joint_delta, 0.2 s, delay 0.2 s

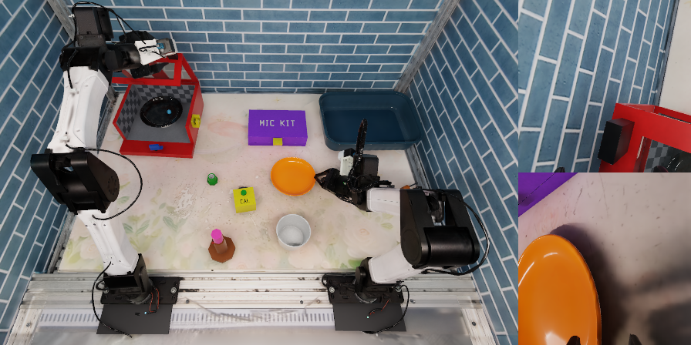R joints 1 88 28 13 -29 29, 336 -222 33, 58 49 -65, -7 -76 -64, 27. L joints 4 116 127 -43 31 78, 554 252 341, 75 -46 -47, -61 -21 -77, 51. Camera -118 -8 833, 51 -1 -86, -1 -100 1

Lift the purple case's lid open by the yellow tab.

R589426527479616514530 L536359282539506581486
